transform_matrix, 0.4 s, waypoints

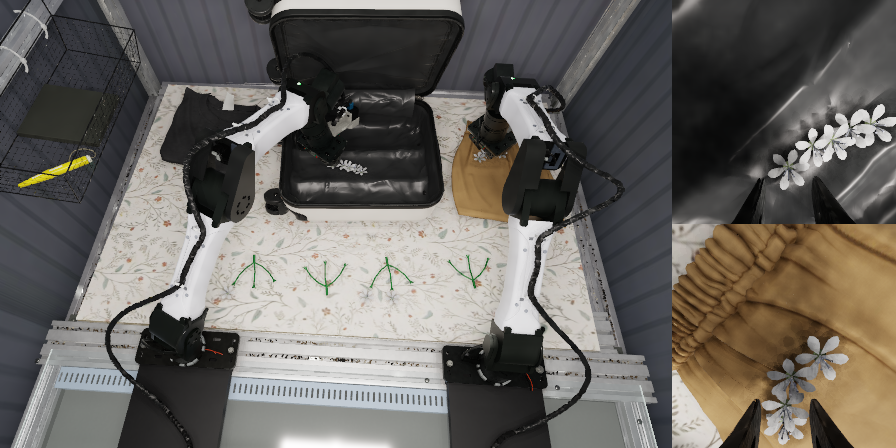R 522 -344 43, 18 -18 -97, -79 -61 -3, 34. L 464 47 58, 15 -24 -96, -65 -76 9, 33. Camera -144 1 862, 47 2 -88, 6 -100 0
right matrix: 0.582 -0.794 0.177 0.522 -0.775 -0.607 -0.178 -0.344 0.249 -0.033 -0.968 0.043; gripper: 0.034
left matrix: 0.748 -0.647 0.146 0.464 -0.608 -0.757 -0.239 0.047 0.265 0.090 -0.960 0.058; gripper: 0.033

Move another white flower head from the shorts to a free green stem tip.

right matrix: 0.592 -0.789 0.164 0.521 -0.769 -0.614 -0.176 -0.344 0.240 -0.022 -0.971 0.035
left matrix: 0.770 -0.618 0.160 0.465 -0.581 -0.782 -0.225 0.046 0.264 0.080 -0.961 0.059; gripper: 0.034
